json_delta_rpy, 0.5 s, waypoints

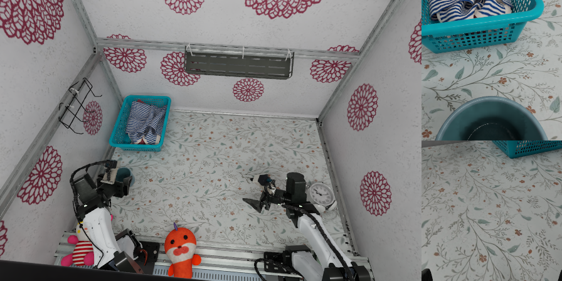R 233 -136 153, 32 87 -36, 94 -35 -1, 92. L 249 387 151, 82 -10 -57, -13 -99 -1, 72. Camera -112 -1 972, 57 4 -82, 8 -100 1

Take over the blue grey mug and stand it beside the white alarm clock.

{"right": {"position": {"x": 0.0, "y": -0.1, "z": -0.2}}, "left": {"position": {"x": 28.4, "y": -152.0, "z": 16.3}, "rotation": {"roll": -1.1, "pitch": 1.3, "yaw": -36.6}, "grip": 0.67}}
